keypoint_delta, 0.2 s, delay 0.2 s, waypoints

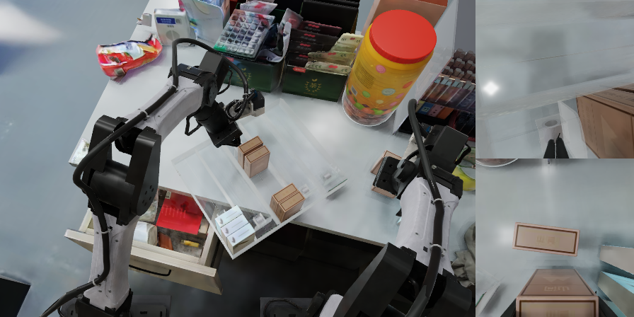R 336 758 305, 18 89 41, 92 0 -40, 54. L -6 816 423, 45 89 -9, 38 -28 -88, 0. Camera 860, 0 91 42, 100 0 0

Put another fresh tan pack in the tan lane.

R465405488498488511482486542 L494522500482507494481507494
